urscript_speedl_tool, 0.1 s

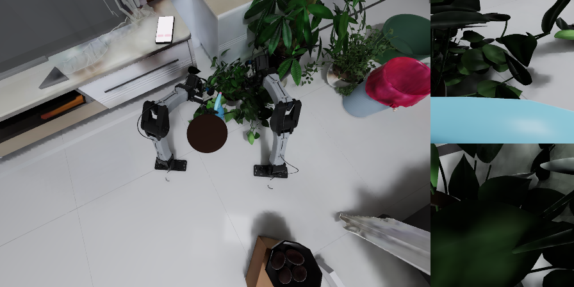R 153 772 595, -39 82 41, 90 24 37, 15. L -11 729 425, 91 34 -23, -23 -2 -97, 91. Camera 882, -4 97 26, 100 4 0

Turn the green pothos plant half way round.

speedl(in_tool([0.037, -0.005, 0.029, 0.31, -0.19, -0.46]), a=5) # right
rq_move(255) # right
speedl(in_tool([0.000, 0.000, 0.000, 0.00, 0.00, 0.00]), a=5) # left
rq_move(0) # left
